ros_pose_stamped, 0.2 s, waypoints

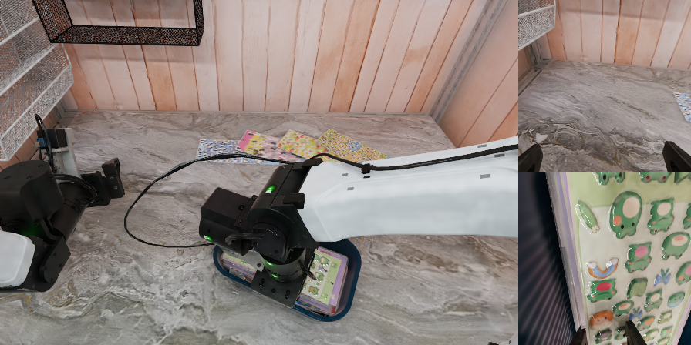R 187 -47 59, 24 -16 -96, 85 -44 29, 28. L 384 320 126, 98 8 -19, 9 -99 6, 91. Camera -48 25 534, 71 -5 -70, -3 -100 4
right_pose: {position: {x: 0.1866, y: -0.0472, z: 0.0593}, orientation: {x: 0.847, y: 0.511, z: 0.061, w: 0.134}}
right_gripper: {position: 0.0276}
left_pose: {position: {x: 0.3843, y: 0.3196, z: 0.1256}, orientation: {x: -0.770, y: -0.053, z: -0.636, w: 0.006}}
left_gripper: {position: 0.0912}

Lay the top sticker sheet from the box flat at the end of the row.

right_pose: {position: {x: 0.1814, y: -0.0465, z: 0.0569}, orientation: {x: 0.847, y: 0.516, z: 0.048, w: 0.119}}
right_gripper: {position: 0.0270}
left_pose: {position: {x: 0.3844, y: 0.3195, z: 0.1257}, orientation: {x: -0.769, y: -0.052, z: -0.636, w: 0.006}}
